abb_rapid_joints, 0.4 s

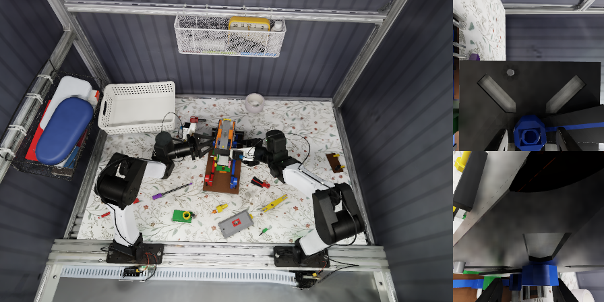R joints 20 93 50 12 -33 -67, 380 -68 144, 49 75 -43, 73 -9 68, 46. L joints -17 114 49 62 56 -87, 393 39 153, 30 -95 -1, 1 -1 100, 45. Camera -100 -15 981, 48 -1 -88, 2 -100 2
T_ROB_R: MoveAbsJ [19.7,92.7,49.6,11.9,-32.5,-67.2], vmax, fine, tool0;
T_ROB_R: g_MoveTo 45.7;
T_ROB_L: MoveAbsJ [-17.1,113.8,48.5,62.5,56.3,-87.4], vmax, fine, tool0;
T_ROB_L: g_MoveTo 44.7;

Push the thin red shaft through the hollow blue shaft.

T_ROB_R: MoveAbsJ [19.7,92.5,50.0,13.0,-33.0,-67.4], vmax, fine, tool0;
T_ROB_R: g_MoveTo 45.2;
T_ROB_L: g_MoveTo 44.9;
